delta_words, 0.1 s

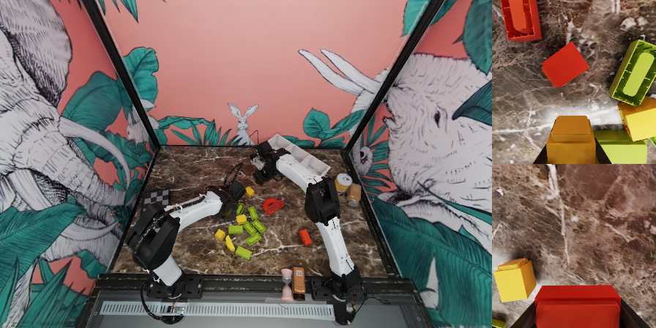R 93 822 573, -17 96 23, 81 0 59, 62. L -85 825 378, -8 97 23, 100 9 -3, 31. Camera 894, 1 77 63, 100 -1 0

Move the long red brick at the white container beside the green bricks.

R right 2 up 26 near 37 tipaway 2 ccw 7 tipleft 1 close 42 L right 1 up 6 near 1 tipnear 1 cw 25 tipleft 6 close 31
